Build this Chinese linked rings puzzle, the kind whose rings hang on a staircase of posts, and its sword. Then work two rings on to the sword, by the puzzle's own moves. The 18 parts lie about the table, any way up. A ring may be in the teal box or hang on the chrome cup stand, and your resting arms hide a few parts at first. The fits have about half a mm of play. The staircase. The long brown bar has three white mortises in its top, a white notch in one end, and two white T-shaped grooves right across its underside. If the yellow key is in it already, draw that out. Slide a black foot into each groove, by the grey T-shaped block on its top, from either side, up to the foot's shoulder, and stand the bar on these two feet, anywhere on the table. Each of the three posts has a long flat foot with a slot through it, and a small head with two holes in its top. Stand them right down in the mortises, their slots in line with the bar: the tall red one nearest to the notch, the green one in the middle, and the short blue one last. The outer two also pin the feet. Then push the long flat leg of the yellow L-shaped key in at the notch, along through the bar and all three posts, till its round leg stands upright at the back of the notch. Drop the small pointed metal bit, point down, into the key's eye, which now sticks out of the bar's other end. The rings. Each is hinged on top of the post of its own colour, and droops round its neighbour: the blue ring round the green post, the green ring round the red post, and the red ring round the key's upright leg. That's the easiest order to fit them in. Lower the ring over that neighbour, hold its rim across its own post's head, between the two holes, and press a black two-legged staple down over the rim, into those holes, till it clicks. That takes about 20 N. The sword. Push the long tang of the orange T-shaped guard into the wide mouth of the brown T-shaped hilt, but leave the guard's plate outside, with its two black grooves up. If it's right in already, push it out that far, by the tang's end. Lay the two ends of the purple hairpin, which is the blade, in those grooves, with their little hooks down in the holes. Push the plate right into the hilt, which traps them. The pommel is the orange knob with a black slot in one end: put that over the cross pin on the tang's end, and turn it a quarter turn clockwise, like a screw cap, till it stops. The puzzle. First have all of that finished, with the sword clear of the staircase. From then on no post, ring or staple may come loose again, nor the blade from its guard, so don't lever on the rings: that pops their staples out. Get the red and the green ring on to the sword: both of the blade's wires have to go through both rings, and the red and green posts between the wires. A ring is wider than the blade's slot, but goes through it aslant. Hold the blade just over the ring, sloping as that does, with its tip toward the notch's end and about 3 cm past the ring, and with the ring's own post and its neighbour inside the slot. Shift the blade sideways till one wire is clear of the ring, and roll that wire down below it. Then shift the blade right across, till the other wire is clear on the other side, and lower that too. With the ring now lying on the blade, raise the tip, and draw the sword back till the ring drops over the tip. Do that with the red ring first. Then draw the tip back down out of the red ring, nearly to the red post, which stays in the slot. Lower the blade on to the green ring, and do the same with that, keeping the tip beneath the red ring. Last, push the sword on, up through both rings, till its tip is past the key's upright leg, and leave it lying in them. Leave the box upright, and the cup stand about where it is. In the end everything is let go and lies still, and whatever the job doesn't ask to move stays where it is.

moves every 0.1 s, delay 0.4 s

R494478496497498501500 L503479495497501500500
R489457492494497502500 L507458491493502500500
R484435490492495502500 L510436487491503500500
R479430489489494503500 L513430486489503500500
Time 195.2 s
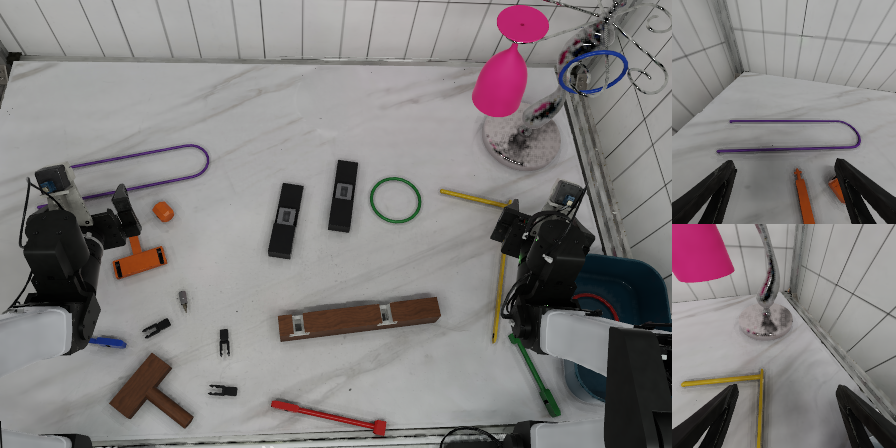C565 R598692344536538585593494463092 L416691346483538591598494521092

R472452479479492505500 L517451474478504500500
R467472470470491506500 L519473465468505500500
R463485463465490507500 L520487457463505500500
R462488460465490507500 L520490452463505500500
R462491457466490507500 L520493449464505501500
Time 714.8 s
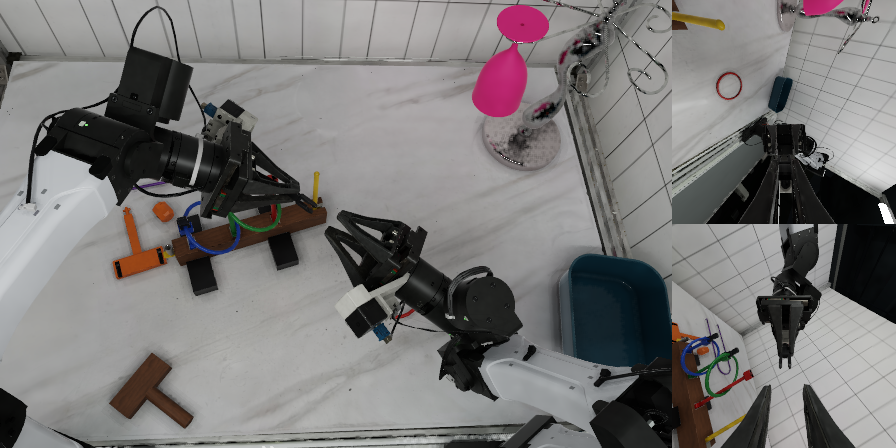C565 R511648316418473550545415528031 L498646324591542496541412525012

hold
R506512498492500499500 L497502502503498507490
R512523496485499497500 L492504504506496514490
R517532494478498496500 L488506507508493520490
R518535493475497495500 L486511507508492524490
R516540493473497495500 L485516506507492527490
R515545492471496494500 L483518507507491528490
R514548492470496493495 L482519509507491528490
R515548491469496493495 L480522510507490529490
R515547489469495494495 L480523511507489529490
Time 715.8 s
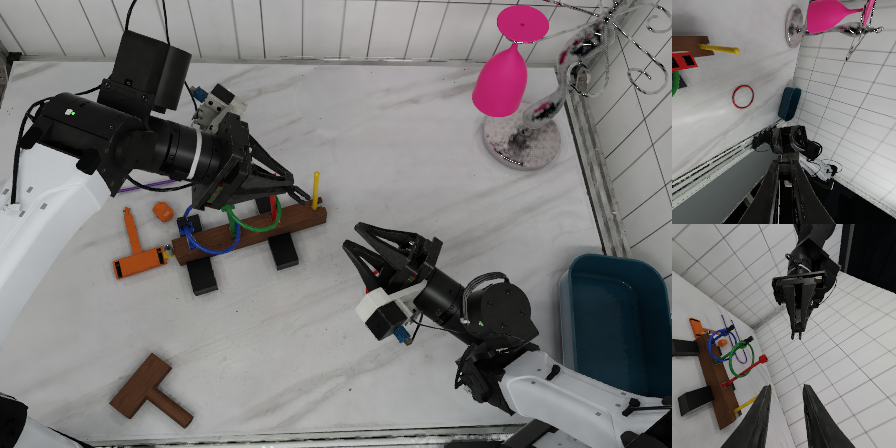C565 R518654314417484554543420542031 L496644325583556505554418519012

R515549487469495494500 L479523512507489529490
R515550485469494494500 L479522513507489529490
R515549483469494494500 L478521514507489529490
R515547482469494494495 L478519514508489529490
R514544481469493495495 L477518514508488530490
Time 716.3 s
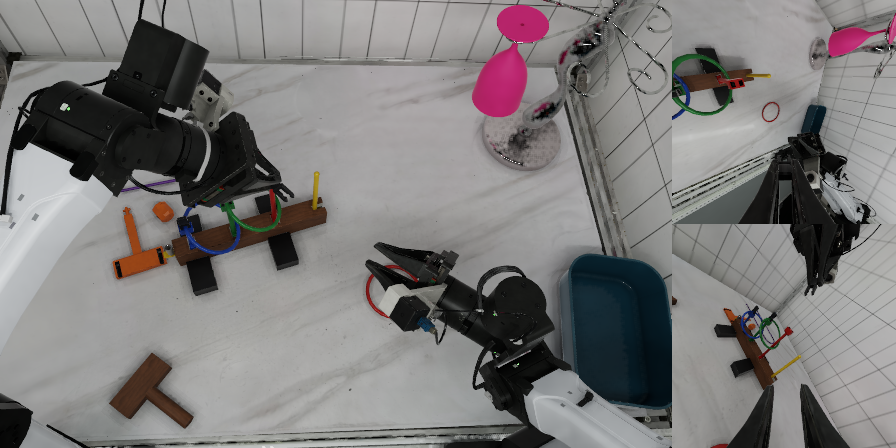C565 R526667313417507555538434565026 L490645327562576520574435516012

R514541482471493496500 L477517514509488529490
R513537483472493496500 L476516514509487529490
R507525485481493497500 L479515511506489522490
R505521484483492498500 L480512512506489521490
R505518485484492499500 L481511511506489520490
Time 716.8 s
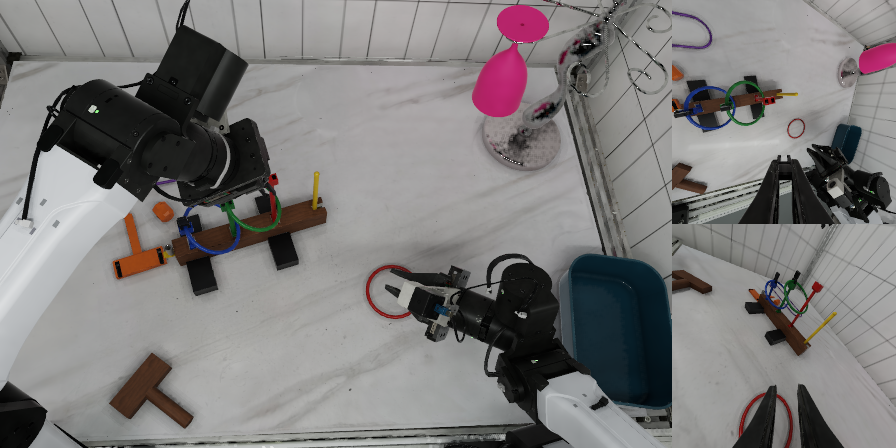C565 R534683310418532548534459585022 L485647329535588533589458517012

R507518488484493499500 L483510511506490520490
R503512489488494499500 L486510508504492515490
R501509488490494500500 L486510508504492514490
R501507489492494500500 L487509507504492513490
R502507491491495501500 L489509507504493513490
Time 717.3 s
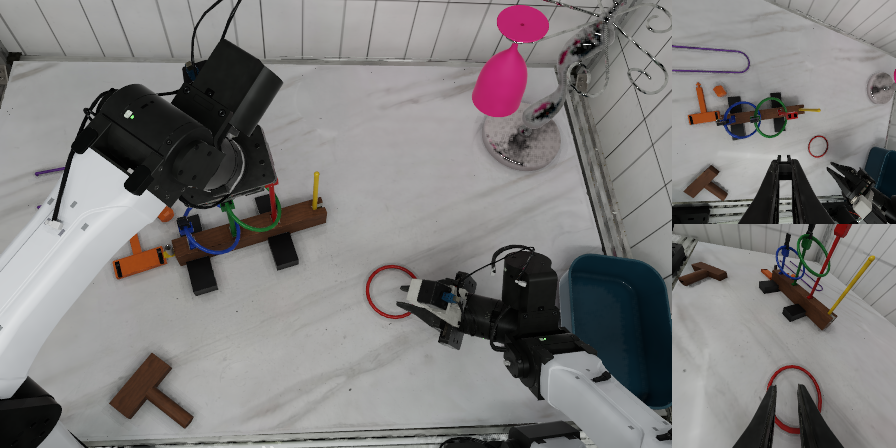C565 R540694308419546536530481593022 L480648331511590542595478521012

R502506491492495501500 L490509507503493512490
R501505491493495501500 L490509507503493511490
R500504491493495501500 L490508507503494511490
R500504492493495502500 L490508506503494511490
R499502493494496502500 L491508505502495510490
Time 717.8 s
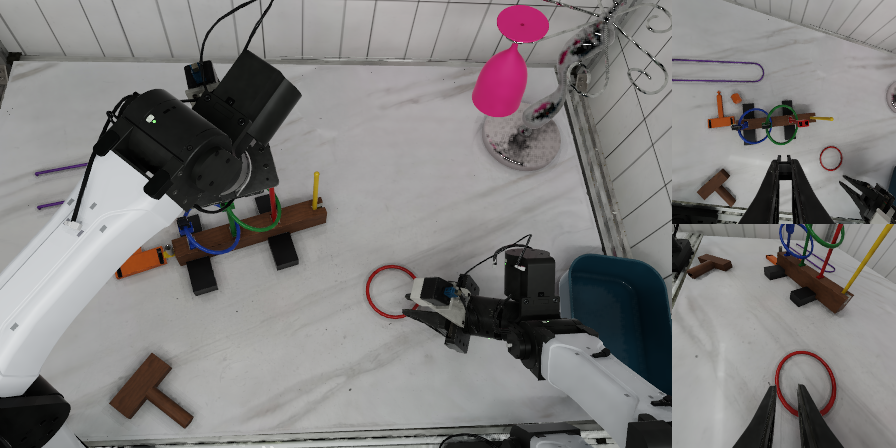C565 R542699306420553529528491595022 L478649332499589546596489524012

R498499493495496502500 L492507505502495508490
R497496493497496503500 L493507504502495507490
R496495495498496503500 L494507504501496506490
R496496495498497503500 L495507504501496506490
R496496495498497503500 L495507504501496505490
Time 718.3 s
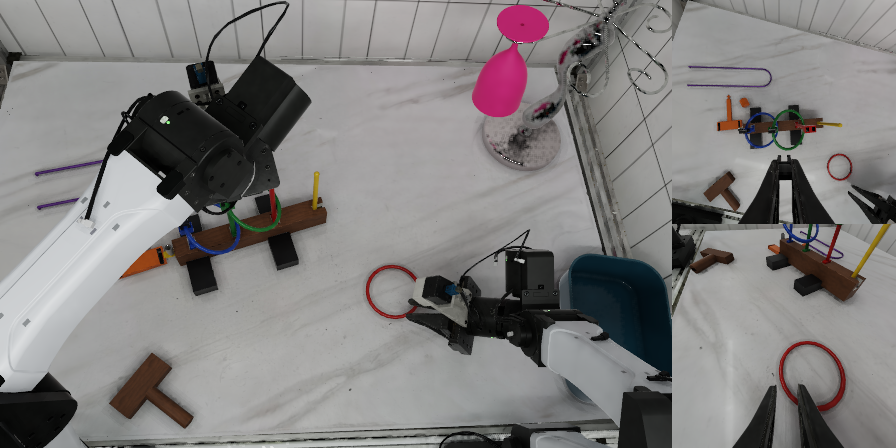C565 R544702305421556524527497596022 L476649333492587548596495527012

R496496496498497503500 L496506503500497505490
R497497497498498502500 L497504502500498503490
R498499498 L498502501
R499500498
hold
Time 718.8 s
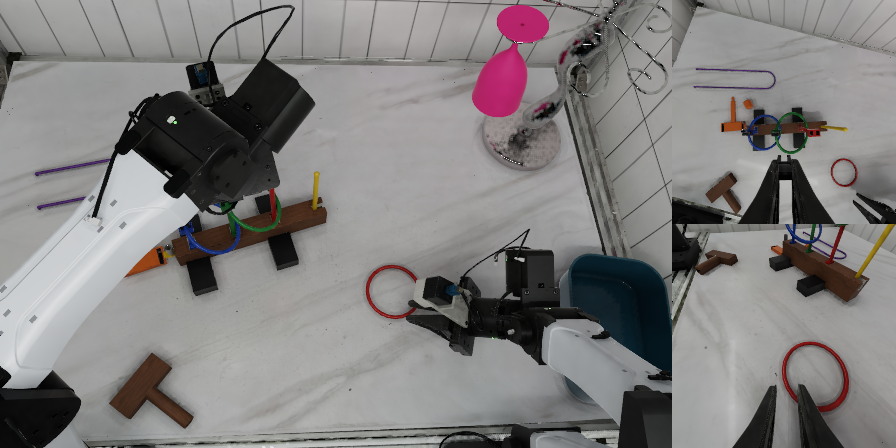C565 R544702305420555522526499597022 L475650334488587549596498529012

hold
hold
hold
R495508502
R491514504
